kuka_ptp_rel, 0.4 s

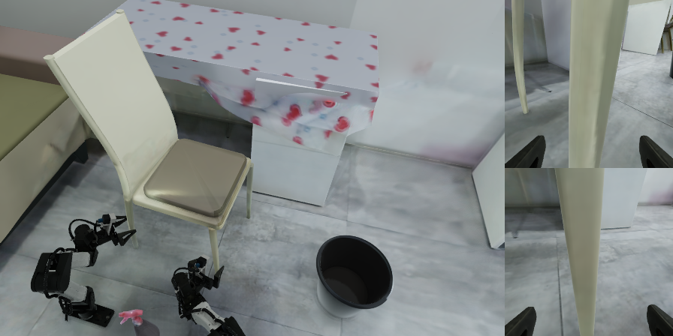R joints 56 62 20 20 67 17, 268 -163 186, 96 -22 -14, -22 -97 5, 93. L joints 18 78 18 62 60 -3, 327 232 203, 74 -67 2, -67 -74 2, 79. Camera -325 -431 1453, 67 15 -73, 27 -96 5

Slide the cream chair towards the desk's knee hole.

R: PTP_REL {A1 -5.99, A2 9.53, A3 -2.78, A4 21.98, A5 -5.58, A6 -8.88}
R: GRIP(77.7)
L: PTP_REL {A1 -0.76, A2 0.63, A3 0.43, A4 -1.04, A5 -0.84, A6 1.09}
L: GRIP(70.6)
